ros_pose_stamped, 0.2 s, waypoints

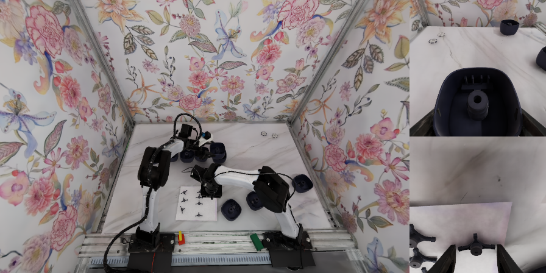R 210 34 18, 2 -2 -100, -6 -100 2, 47. L 431 18 125, 0 -94 -35, -100 0 2, 83. Camera -126 75 910, 64 -1 -77, -2 -100 0
right_pose: {position: {x: 0.2101, y: 0.0338, z: 0.0180}, orientation: {x: 0.999, y: -0.030, z: 0.009, w: 0.009}}
right_gripper: {position: 0.0467}
left_pose: {position: {x: 0.4311, y: 0.0184, z: 0.1246}, orientation: {x: 0.587, y: -0.575, z: 0.397, w: 0.408}}
left_gripper: {position: 0.0828}

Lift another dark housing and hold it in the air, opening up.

right_pose: {position: {x: 0.2062, y: 0.0286, z: 0.0440}, orientation: {x: 0.999, y: -0.042, z: 0.004, w: 0.014}}
right_gripper: {position: 0.0469}
left_pose: {position: {x: 0.4369, y: -0.0095, z: 0.1431}, orientation: {x: 0.596, y: -0.569, z: 0.396, w: 0.405}}
left_gripper: {position: 0.0717}
